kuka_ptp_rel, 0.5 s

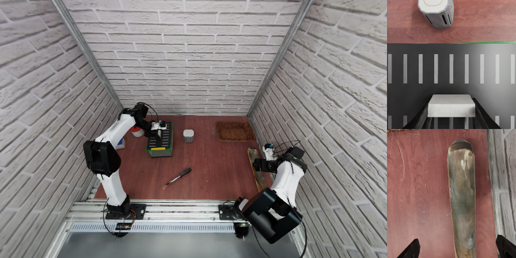R joints -47 72 58 -58 -17 -42, 218 -467 142, 41 -2 -91, -5 -100 0, 94. L joints -7 116 107 -67 25 78, 430 179 154, 15 -45 -88, -99 -7 -13, 50. Camera -52 -55 810, 62 -1 -78, 0 -100 1

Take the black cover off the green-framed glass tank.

R: PTP_REL {A1 0.00, A2 -0.06, A3 0.07, A4 -0.14, A5 0.00, A6 0.00}
R: GRIP(94.2)
L: PTP_REL {A1 0.32, A2 2.93, A3 4.72, A4 -1.33, A5 0.14, A6 0.34}
L: GRIP(8.9)
